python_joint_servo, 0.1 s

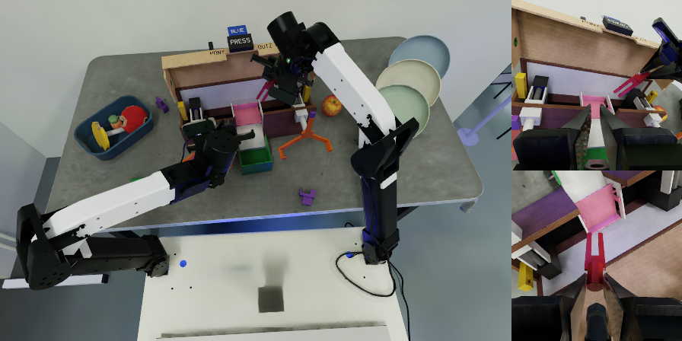R joints 33 119 134 -72 3 -130, 435 -41 248, 47 25 -85, 23 89 38, 17. L joints -57 67 49 -6 -47 -37, 294 91 249, 95 -11 -29, -2 -95 30, 10. Camera -150 31 819, 47 -1 -88, -5 -100 -1
right.servo_j([0.580, 2.069, 2.340, -1.261, 0.052, -2.262])
right.gripper.move(0.017)
left.servo_j([-0.994, 1.169, 0.848, -0.109, -0.826, -0.648])
left.gripper.move(0.010)

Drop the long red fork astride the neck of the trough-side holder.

right.servo_j([0.548, 2.045, 2.305, -1.251, 0.060, -2.398])
right.gripper.move(0.000)
left.servo_j([-1.043, 1.280, 0.891, -0.070, -0.879, -0.628])
left.gripper.move(0.009)
